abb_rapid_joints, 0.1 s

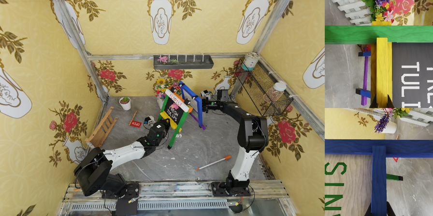R joints -1 113 84 -15 -72 34, 451 -144 219, 21 96 -21, 15 -24 -96, 14. L joints -48 81 42 23 -22 -87, 333 36 216, 88 -40 -27, 17 -26 95, 10. Camera -140 64 889, 65 0 -76, -1 -100 -1
T_ROB_R: MoveAbsJ [-1.3,112.5,83.8,-15.1,-72.0,34.4], vmax, fine, tool0;
T_ROB_R: g_MoveTo 14.0;
T_ROB_L: MoveAbsJ [-48.4,80.9,41.8,23.0,-21.7,-87.1], vmax, fine, tool0;
T_ROB_L: g_MoveTo 9.7;

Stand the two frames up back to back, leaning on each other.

T_ROB_R: MoveAbsJ [-0.3,112.9,80.4,-9.0,-73.5,37.9], vmax, fine, tool0;
T_ROB_R: g_MoveTo 0.0;
T_ROB_L: MoveAbsJ [-48.3,82.4,38.9,28.1,-21.1,-86.7], vmax, fine, tool0;
T_ROB_L: g_MoveTo 0.0;
